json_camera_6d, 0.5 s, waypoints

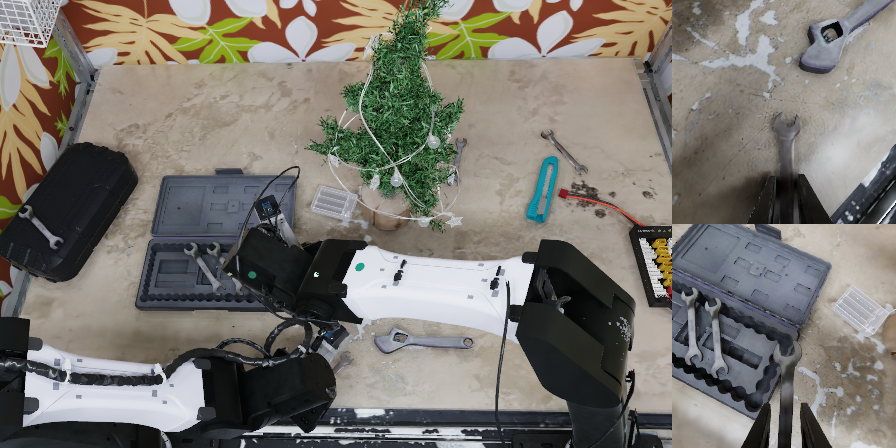R -68 59 835, -19 -13 97, 91 -39 13, 21. L -17 228 840, 46 6 89, 71 57 -41, 13. Camera 853, -4 -51 -86
{"right": {"position": [-0.068, 0.059, 0.835], "rotation": [-0.363, -0.912, -0.193, 0.912, -0.390, 0.129], "gripper": 0.021}, "left": {"position": [-0.017, 0.228, 0.840], "rotation": [0.532, -0.816, -0.224, 0.710, 0.575, -0.408], "gripper": 0.013}}

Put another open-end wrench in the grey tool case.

{"right": {"position": [-0.137, 0.055, 0.888], "rotation": [-0.469, -0.842, -0.266, 0.801, -0.532, 0.273], "gripper": 0.000}, "left": {"position": [-0.028, 0.235, 0.850], "rotation": [0.564, -0.803, -0.192, 0.712, 0.591, -0.380], "gripper": 0.000}}
